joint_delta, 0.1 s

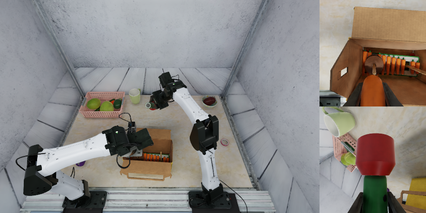R joints 25 123 125 -61 -25 84, 446 -15 224, 24 58 -78, -71 -44 -55, 35. L joints -67 85 80 -74 -24 -65, 178 66 210, 44 1 -90, 2 -100 0, 29. Camera -145 -56 875, 66 0 -75, 0 -100 1

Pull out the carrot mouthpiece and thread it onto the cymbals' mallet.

R500500500500500500495 L509501484528501515495
